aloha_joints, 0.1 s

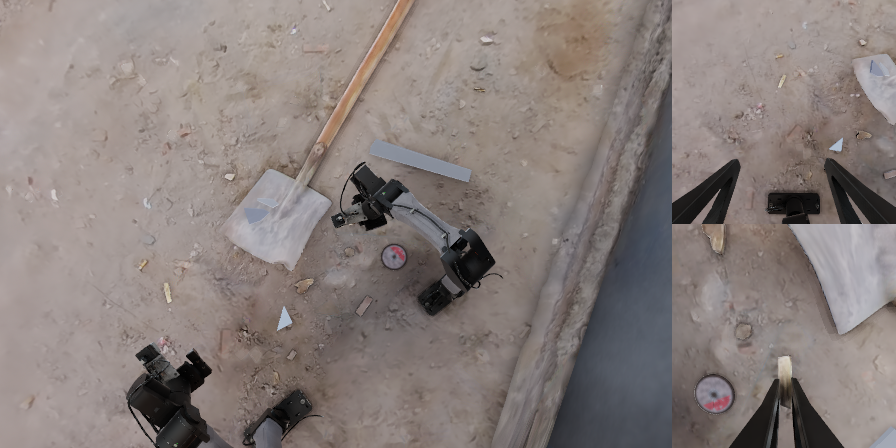R joints 7 97 69 -54 -20 -66, 318 -212 83, 7 36 -93, 96 -26 -3, 13. L joints 12 76 99 -83 7 10, 279 358 307, 48 -1 -87, 1 -100 1, 92. Camera 202 -43 1484, 10 -8 -99, -60 -80 0
[0.216, 1.335, 1.721, -1.451, 0.124, 0.177, 1.00, 0.128, 1.699, 1.211, -0.948, -0.345, -1.156, 0.14]

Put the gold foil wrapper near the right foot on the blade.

[0.216, 1.335, 1.721, -1.451, 0.124, 0.177, 1.00, 0.224, 1.953, 1.599, -1.127, -0.451, -1.014, 0.00]
